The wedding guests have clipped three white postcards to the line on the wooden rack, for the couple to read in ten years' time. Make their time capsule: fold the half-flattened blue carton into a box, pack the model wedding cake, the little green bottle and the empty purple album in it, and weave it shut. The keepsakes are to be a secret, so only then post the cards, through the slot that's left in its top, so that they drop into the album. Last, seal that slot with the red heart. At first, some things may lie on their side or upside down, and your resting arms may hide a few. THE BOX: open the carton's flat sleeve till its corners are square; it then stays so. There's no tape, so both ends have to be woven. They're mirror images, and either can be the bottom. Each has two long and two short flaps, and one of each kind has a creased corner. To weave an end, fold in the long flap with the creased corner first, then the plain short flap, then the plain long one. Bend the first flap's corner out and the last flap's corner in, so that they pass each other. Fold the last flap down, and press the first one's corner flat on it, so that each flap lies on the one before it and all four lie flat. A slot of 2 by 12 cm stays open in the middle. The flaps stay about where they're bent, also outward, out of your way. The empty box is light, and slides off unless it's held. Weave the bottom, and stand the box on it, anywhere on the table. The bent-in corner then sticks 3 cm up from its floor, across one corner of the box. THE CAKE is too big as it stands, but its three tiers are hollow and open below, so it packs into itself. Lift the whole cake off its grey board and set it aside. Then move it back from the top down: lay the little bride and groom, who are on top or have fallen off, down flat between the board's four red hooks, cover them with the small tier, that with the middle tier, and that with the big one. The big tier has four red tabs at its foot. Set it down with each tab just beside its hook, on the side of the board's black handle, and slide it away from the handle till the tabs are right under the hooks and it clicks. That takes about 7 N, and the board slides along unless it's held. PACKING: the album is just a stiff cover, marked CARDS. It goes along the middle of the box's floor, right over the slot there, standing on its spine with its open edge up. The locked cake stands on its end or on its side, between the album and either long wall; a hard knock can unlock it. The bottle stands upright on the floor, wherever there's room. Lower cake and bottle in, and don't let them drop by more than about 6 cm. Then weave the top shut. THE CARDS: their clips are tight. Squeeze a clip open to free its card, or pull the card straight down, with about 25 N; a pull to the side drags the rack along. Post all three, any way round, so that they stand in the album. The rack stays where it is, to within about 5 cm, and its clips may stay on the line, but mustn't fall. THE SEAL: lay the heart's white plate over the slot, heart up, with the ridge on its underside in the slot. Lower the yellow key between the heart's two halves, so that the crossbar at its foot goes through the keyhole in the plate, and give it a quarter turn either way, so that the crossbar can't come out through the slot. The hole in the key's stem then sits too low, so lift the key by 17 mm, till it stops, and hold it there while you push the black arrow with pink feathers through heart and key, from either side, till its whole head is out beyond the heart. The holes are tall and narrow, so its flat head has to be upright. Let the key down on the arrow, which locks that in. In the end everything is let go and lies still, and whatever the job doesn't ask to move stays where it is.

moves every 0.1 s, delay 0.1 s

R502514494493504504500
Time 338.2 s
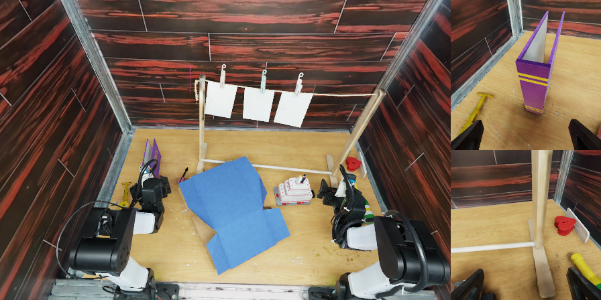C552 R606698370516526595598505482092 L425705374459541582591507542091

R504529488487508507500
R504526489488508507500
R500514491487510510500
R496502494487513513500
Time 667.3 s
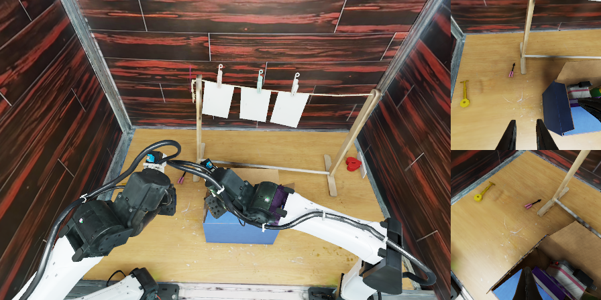C552 R486657337451570553574501567000 L460639331509563577599497491023

R489499498501485480500 L473473489504511504500
R489502497501485480500 L476473488504512503500
R488515501501483478500 L492483491502514503500
R486527505502482476500 L508493492501516503500
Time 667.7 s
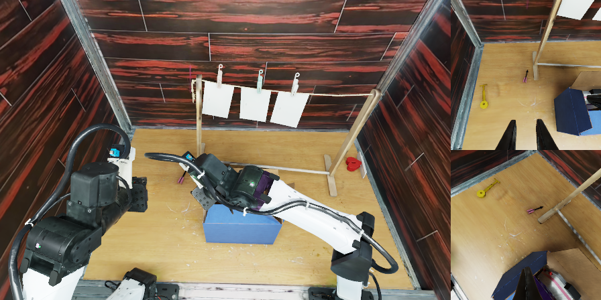C552 R479652340453573550564489576000 L445629329504558581600499497023

R490544508501482475500 L520500494499517502500
R494553511501482475500 L514501495499512501500
R501544508500486480500 L509501497500508501500
R515525504500491487500 L507500498500506500500
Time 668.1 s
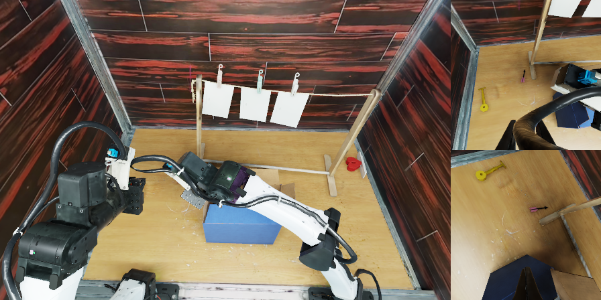C552 R474665343462581544547476585000 L450629328513559580599500484023

R526508498500495493500 L504499498501503500500
R534501493499496497500 L502499499
R536489493
R534488494501498504500
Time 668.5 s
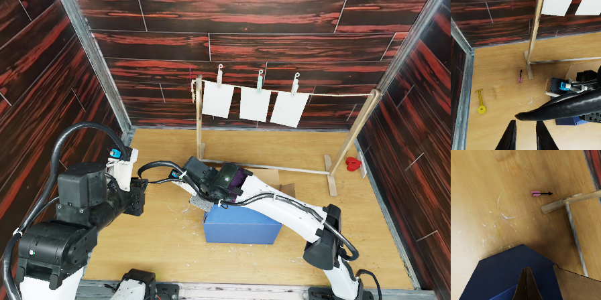C552 R482671342468585541541474587000 L450629328515559579598500481023

R532495495502499504500
R527508494
R524517494
R516521496
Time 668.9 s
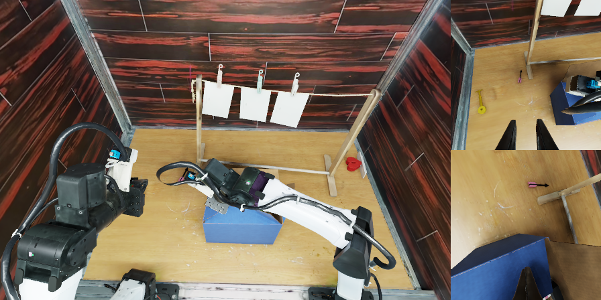C552 R491672341466584543542473587000 L451629327516558580598500481023

R511521497
R508518497
R507514497
R507511497
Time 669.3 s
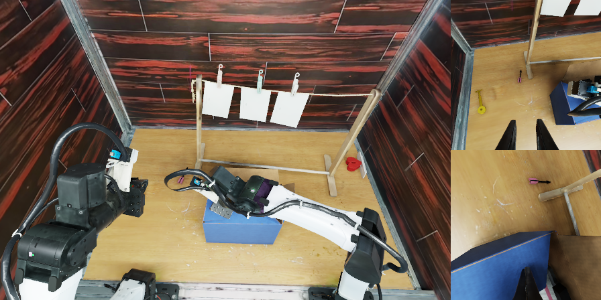C552 R492676341463582544542473586000 L451629327516559579598500481023

R507506497
R508503497498499498500
R508500496497499497500
R509497496497500497500
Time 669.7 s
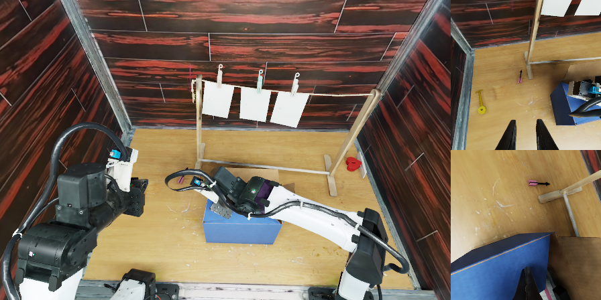C552 R492676341463582544542473587000 L451629328515558580598500481023

R509494497498500497500
R507494497
R507495497498500498500
R507498497498500498500
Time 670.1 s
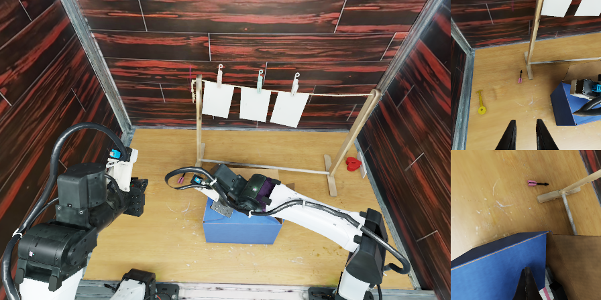C552 R493674341463582544542473587000 L451629328515558580598500481023

R507501497498500498500
R506502497498500498500
R506502497498500498500
R506502497
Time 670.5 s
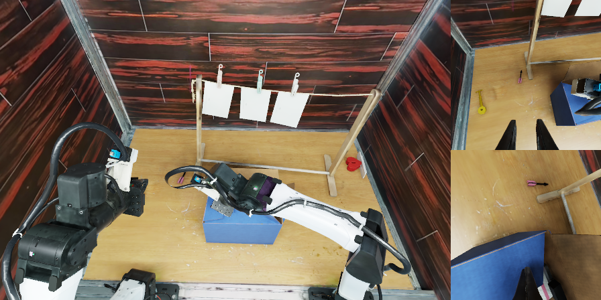C552 R493673341463582544542473587000 L451629328515558580598500481023

R505502497
R505501497
R503500498
R502499499
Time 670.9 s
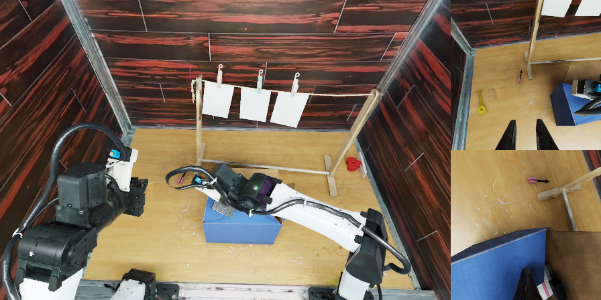C552 R494674340465583542542473587000 L451629328515558580598500481023

hold
hold
R500498500
R500498500
R500498500
R500498500
R500498500
hold
R500498500
R500498500
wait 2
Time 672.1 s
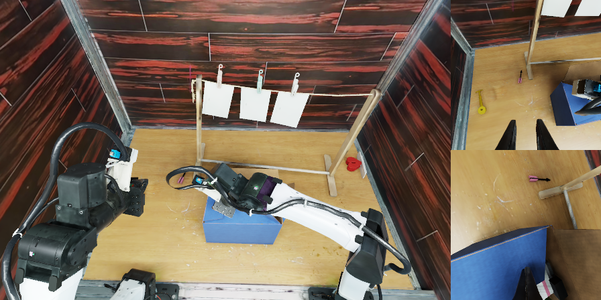C552 R494674340465584542542474587000 L451629328515558580598500481023

hold
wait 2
R500487500507502502500
R501473499514504505500
R508467507516502506500
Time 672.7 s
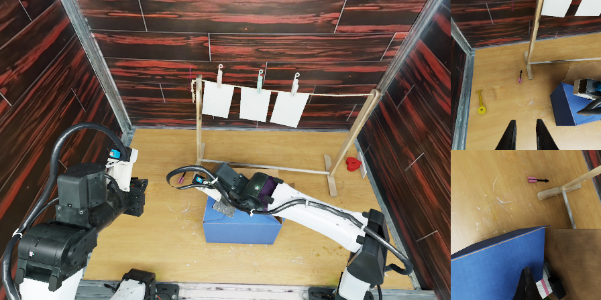C552 R495671340464581546543471586000 L451629328515558580598500481023

R513466514514500506500
R520475527508496504500
R525486535504493501500
R523496531500491499500
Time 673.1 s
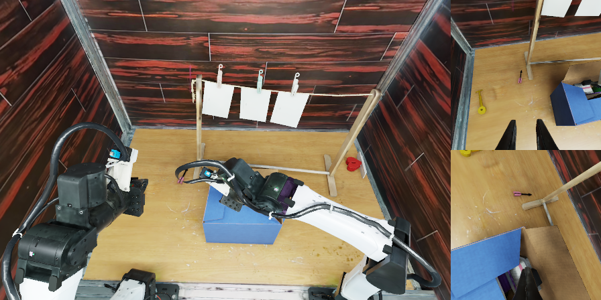C552 R501660346458573554545465582000 L451629328515558580598500481023

R520500525498487498500
R517499522497484498500
R514496518496484499500
R516492520496484500500
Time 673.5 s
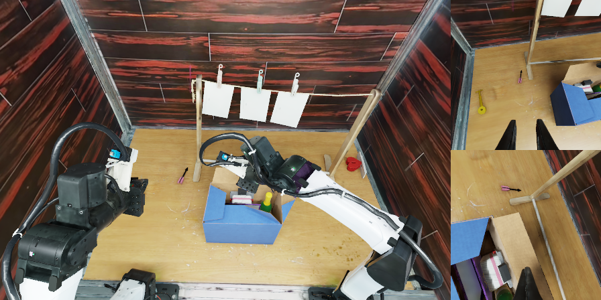C552 R511658357455574550538465586000 L451629328515558580598500481023

R517495522495483499500
R514503519494484498500
R515510521492483497500
R516514520490481496500
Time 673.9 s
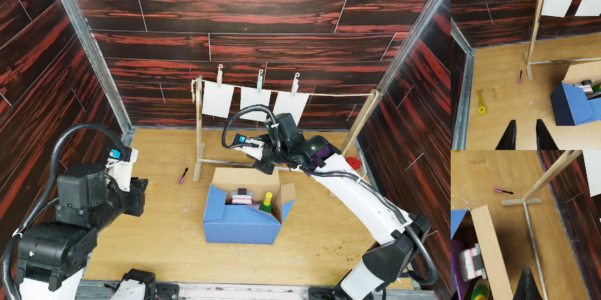C552 R520651366449573546530466589000 L451629328515558580598500481023

R510514513491483497500
R506521506488482497500
R501528499484480496500
R491537492480478497500
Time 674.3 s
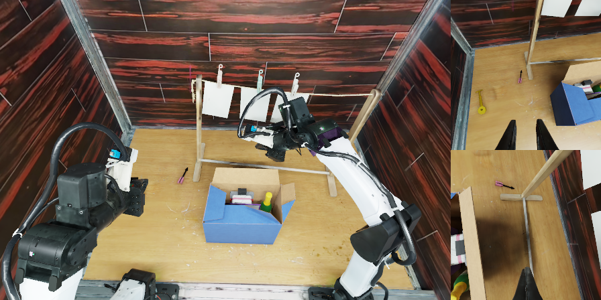C552 R525651372445576535517469594000 L451629328515558580598500481023

R487548485477478496500
R485557476473478495500
R483555473473478495500
R485543470476482497500
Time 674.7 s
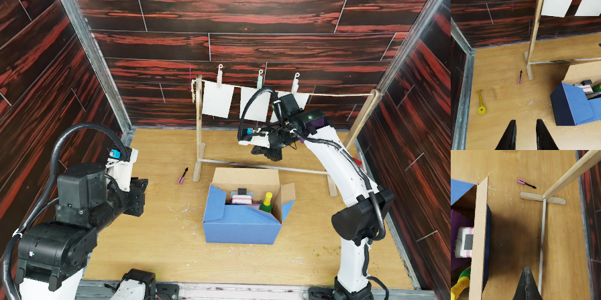C552 R521662372443582511498485599000 L451629328515558580598500481023

R488533464479485497500
R492515458484489498500
R493503458489493500500
R495501457491495500500
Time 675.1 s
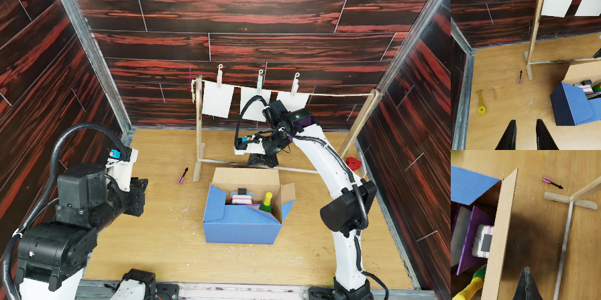C552 R519668364445583494487498599000 L451629328515558580598500481023

R498496456493497501500
R496496458496498502500
R495504459495499501500
R494516465495500501500
